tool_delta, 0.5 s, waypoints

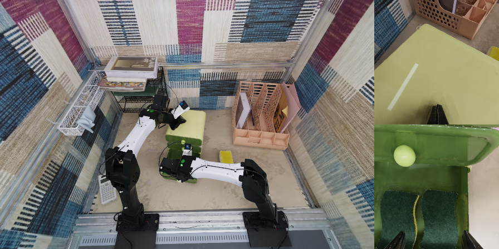R -12 782 358, 9 80 60, 99 -1 -14, 61. L -30 666 558, 69 63 36, 44 3 -90, 0. Camera 906, -1 78 63, 100 2 0

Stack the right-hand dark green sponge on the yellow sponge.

R472509572491481499515 L491503506497498498500
